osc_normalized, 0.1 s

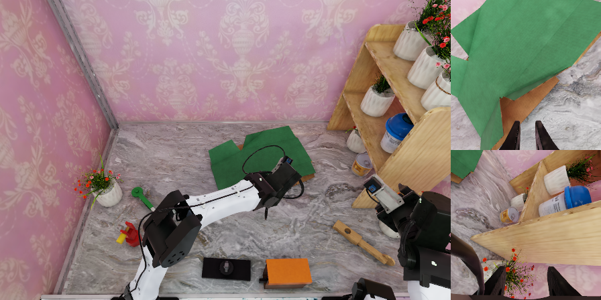R 231 -373 272, 86 -27 -42, 22 -56 80, 46. L 354 -70 120, 66 -13 -74, -48 -83 -29, 17. Camera -117 69 891, 62 0 -78, 0 -100 0

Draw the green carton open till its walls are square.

[0.043, 0.053, -0.054, -0.027, 0.001, 0.066, 0.02, 0.008, 0.046, -0.006, -0.054, 0.041, 0.032, 0.94]
